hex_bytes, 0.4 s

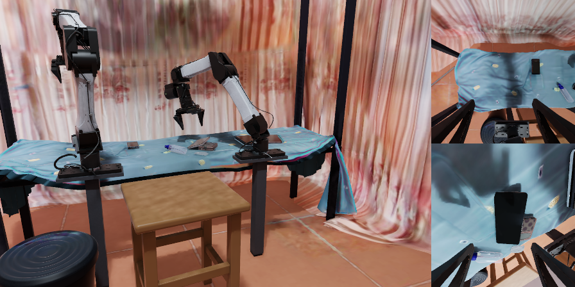R -113 272 1424, 22 97 -5, 95 -23 -20, 95. L -562 51 1233, -17 87 45, 94 2 33, 95. Camera 367, 0 25 97, 100 0 0

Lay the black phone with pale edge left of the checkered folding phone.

8018007FC7F8804807000800800800800800800000
